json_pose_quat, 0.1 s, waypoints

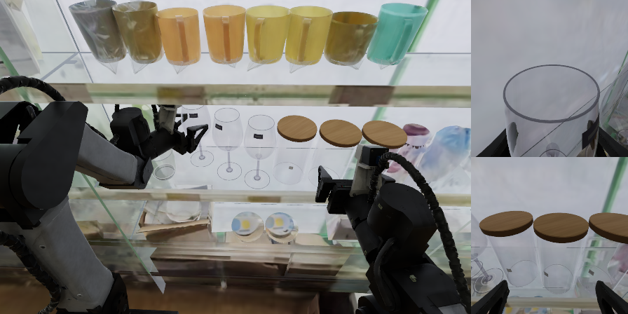R 267 -210 132, 99 1 -13, 1 -100 -1, 93. L 438 136 131, 80 -59 -8, -60 -80 -1, 75. Camera -88 0 513, 72 4 -69, 4 -100 -1
{"right": {"position": [0.267, -0.210, 0.132], "rotation": [0.006, -0.751, 0.000, -0.660], "gripper": 0.093}, "left": {"position": [0.438, 0.136, 0.131], "rotation": [0.208, 0.697, -0.235, 0.645], "gripper": 0.075}}

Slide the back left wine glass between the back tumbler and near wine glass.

{"right": {"rotation": [0.004, -0.753, -0.002, -0.658]}, "left": {"position": [0.409, 0.148, 0.136], "rotation": [0.174, 0.707, -0.193, 0.657], "gripper": 0.068}}
